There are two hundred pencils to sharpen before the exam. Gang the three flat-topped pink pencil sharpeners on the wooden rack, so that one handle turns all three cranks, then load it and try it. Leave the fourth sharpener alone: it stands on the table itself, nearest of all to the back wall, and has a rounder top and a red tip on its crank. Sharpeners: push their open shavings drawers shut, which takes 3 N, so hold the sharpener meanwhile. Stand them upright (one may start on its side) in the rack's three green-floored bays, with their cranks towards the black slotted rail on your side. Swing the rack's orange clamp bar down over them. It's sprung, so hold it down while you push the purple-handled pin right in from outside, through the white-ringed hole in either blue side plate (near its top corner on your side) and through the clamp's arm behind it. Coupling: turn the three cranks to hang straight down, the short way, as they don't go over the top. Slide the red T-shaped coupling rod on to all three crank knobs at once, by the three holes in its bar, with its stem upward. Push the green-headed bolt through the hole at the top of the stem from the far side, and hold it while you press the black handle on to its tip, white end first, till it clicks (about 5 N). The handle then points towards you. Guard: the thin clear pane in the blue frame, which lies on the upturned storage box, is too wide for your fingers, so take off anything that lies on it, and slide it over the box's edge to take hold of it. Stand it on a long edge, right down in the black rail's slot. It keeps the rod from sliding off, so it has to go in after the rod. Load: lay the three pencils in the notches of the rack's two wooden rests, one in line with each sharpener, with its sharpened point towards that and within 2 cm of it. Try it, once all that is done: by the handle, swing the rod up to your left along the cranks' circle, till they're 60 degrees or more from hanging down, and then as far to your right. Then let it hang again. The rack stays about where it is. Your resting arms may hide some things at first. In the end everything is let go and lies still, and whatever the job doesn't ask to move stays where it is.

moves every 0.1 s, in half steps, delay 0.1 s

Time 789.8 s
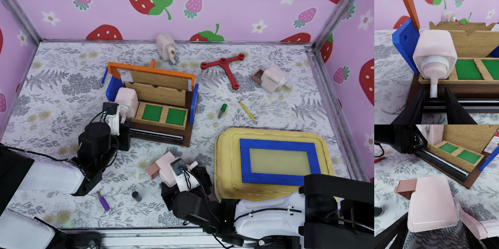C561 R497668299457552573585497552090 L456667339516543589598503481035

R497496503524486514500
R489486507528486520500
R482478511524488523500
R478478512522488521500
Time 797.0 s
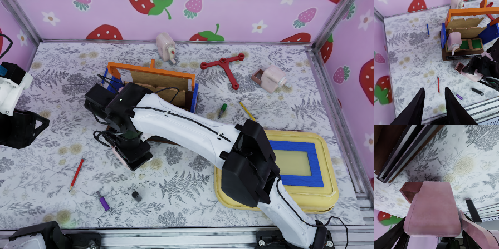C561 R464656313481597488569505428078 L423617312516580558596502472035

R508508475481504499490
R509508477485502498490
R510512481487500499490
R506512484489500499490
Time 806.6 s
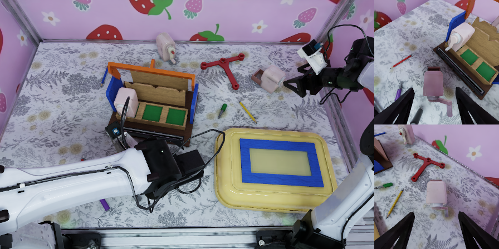C561 R592648377449562560573493568080 L472646305453567558578501562073

R498516509503494505500
R498518509501494506500
R498520507501494506500
R498520507501494506500
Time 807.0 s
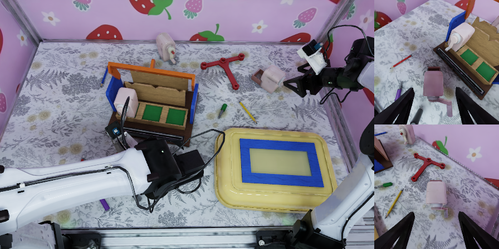C561 R592648377449561561573493568080 L472646305453567558578501562073

R499518504501496506500
R499508504
R500498506
R500494506
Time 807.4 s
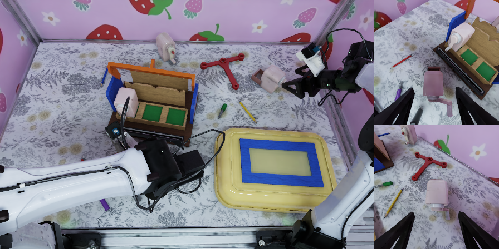C561 R592650377446560559571495570080 L472646305453567558578501562073

R501498504
hold
hold
hold
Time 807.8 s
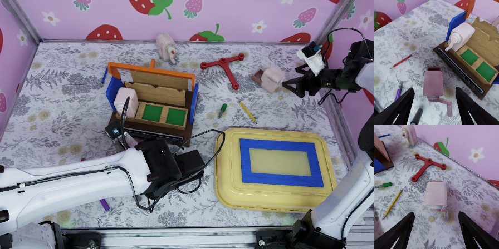C561 R592650378446559560571494570080 L472646305453567558578501562073

hold
L494514501
L489528505
L486546510500498500500
L489550513
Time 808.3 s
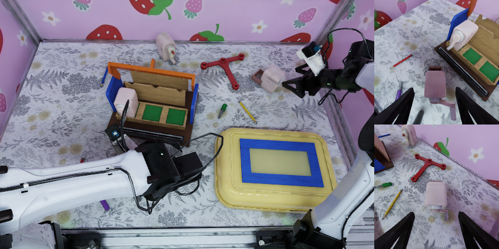C561 R592650378446559560571494570080 L470649304453567558578502562073

L496538516
L500534516
L502530516
L500524515
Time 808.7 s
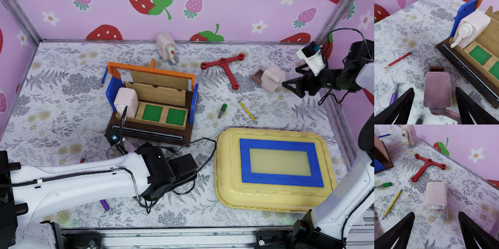C561 R592650378446559560571494570080 L468655305452567557578502563073

L499522513500502500495
L502518514502502500495
L499518513
L499516511
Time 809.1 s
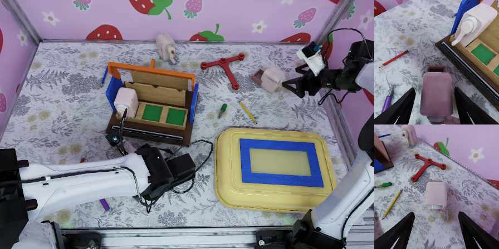C561 R592650378446559560571494570080 L468659306453567557577501563069

L499516513
L497516513
L497512511
L499508511
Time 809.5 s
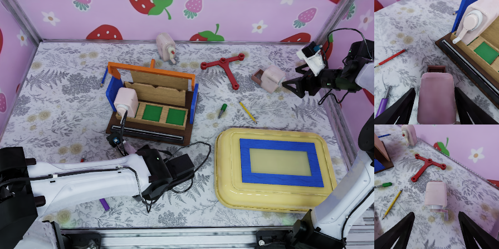C561 R592650378446559560571494570080 L468662307453568557577501563069

L499506511
L499504511
L498502509
L498500509
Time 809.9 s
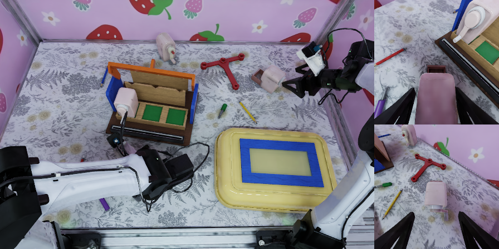C561 R592650378446559560571494570080 L468663307453568557578500563069

L498498509
L498498507
L498498507
L498498507
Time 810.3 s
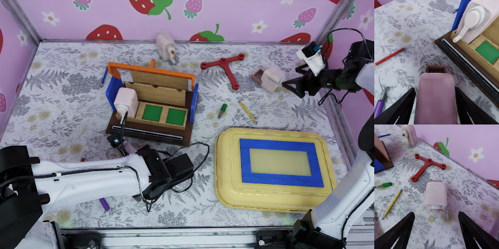C561 R592650378446559560571494570080 L468663307453568557578500563069

L498496507
L499496504
hold
hold
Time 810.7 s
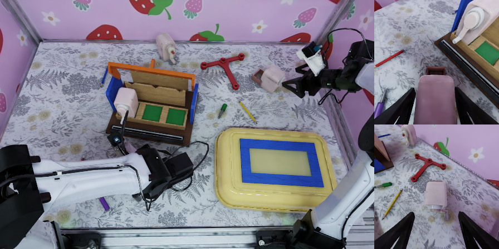C561 R592650378446559560571494570080 L467663308453567557578501563069

L500498500500500500460
L502500500500500500460
L502500500500500500460
L502500500500500500460
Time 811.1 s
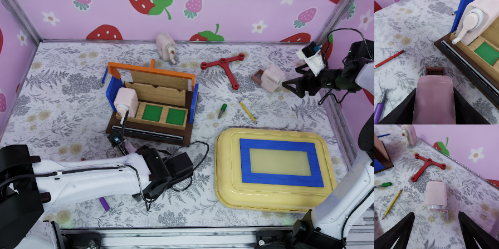C561 R592650378446559560571494570080 L467663308453567558578501562055

L502500500500500498460
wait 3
L502484500
L502468500
L504458501500510500490
L511450501500518498490
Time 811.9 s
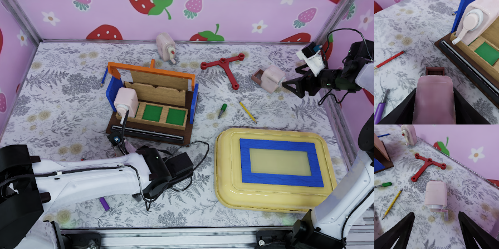C561 R592650378446559560571494570080 L467662308452567557578502562055

L512458507501530498490
L513470511502540500490
L512486514502546501490
L515492519504550501490
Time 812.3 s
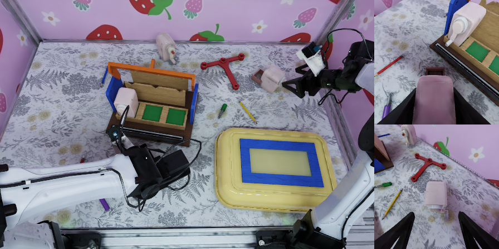C561 R592650378446559560571494570080 L467658308461568562586503551055

L524488523505552497490
L532486527507552494490
L536486528506552492490
L537488526506554492490
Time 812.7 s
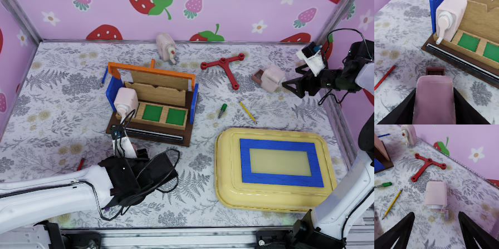C561 R592650378446559560571494570080 L467659308475568569596506529055

L541488525506556492490
L544486526508556490490
L546482527507554488490
L548480527509554485490
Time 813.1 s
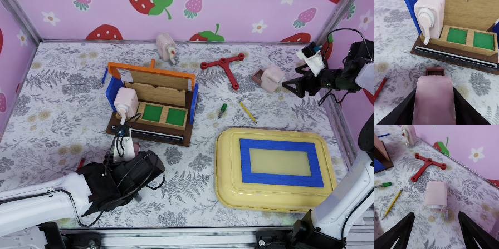C561 R592650378446559560571494570080 L466661309493570572600508502055

L547476523509544485490
L547474521511536485490
L544472518511524485490
L537472515510516483490
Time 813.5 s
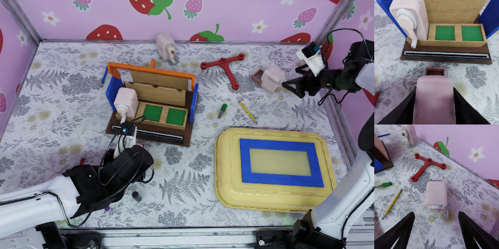C561 R592650378446559560571494570080 L468662310504571571599509485055

L531470515510510483490
L527470516512506482490
L525470516512504482490
L522474515510502483490
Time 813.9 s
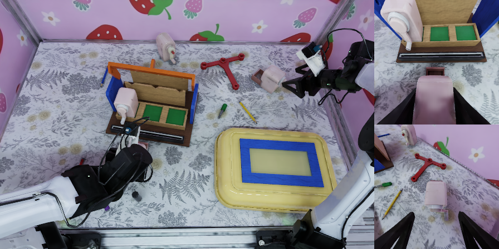C561 R592650378446559560571494570080 L469661311509570571598508481055

L516480513507500488490
L510490508504500493490
L505496503
hold
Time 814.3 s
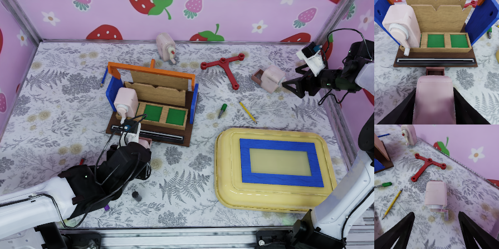C561 R592650378446559560571494570080 L472659312513567573598503480055

hold
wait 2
L500502506
L502502516
L505500528
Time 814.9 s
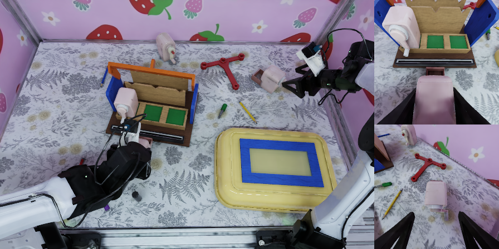C561 R592650378446559560571494570080 L472659313514566574598502480055

L510500539
L515496544
L522488544
L524484539505504495490
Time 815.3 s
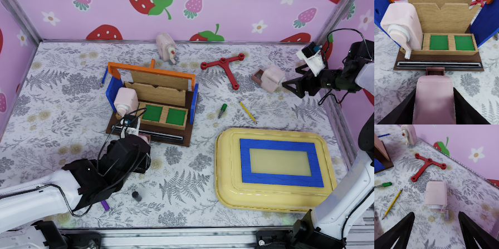C561 R592650378446559560571494570080 L470661316511568572598504481055

L522480540507502494490
L522478540509502494490
L522478540509500494490
L522478540509500494490
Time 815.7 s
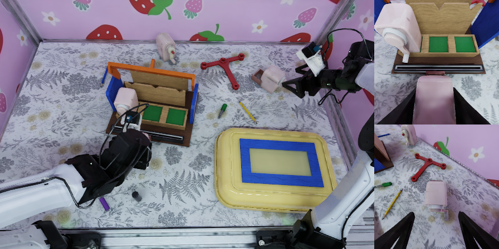C561 R592650378446559560571494570080 L471661319512569572598504480055

L522478540509500494490
L522478538509500494490
L521476534509500494490
L522476530509500494490
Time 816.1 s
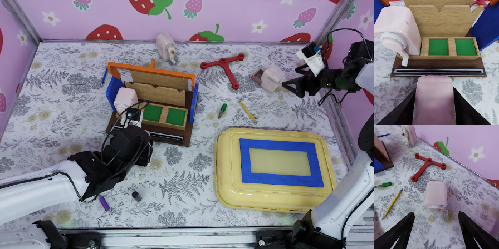C561 R592650378446559560571494570080 L471661321511569572598504481055

L521476526507502494490
L521476526509502494490
L521478526509500494490
L521476526509500494490
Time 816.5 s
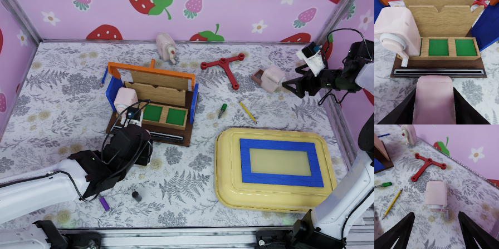C561 R592650378446559560571494570080 L471661322511569572598504480055

L520478524509500494490
L515478519509500494490
L512482514507500494490
L506488509505500495490
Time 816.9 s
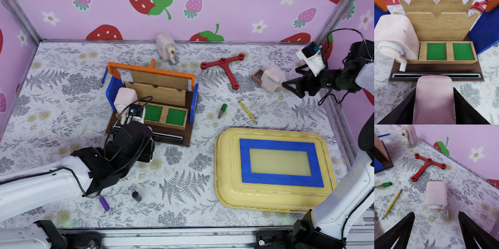C561 R592650378446559560571494570080 L473660324512568573598503480055

L506490507
L506490507
L506490507
L506490507
L506490507
L506490507
L506490507
L506490507
L506490507
L506490507
L504486493
L505482480
L503466470
L497454466
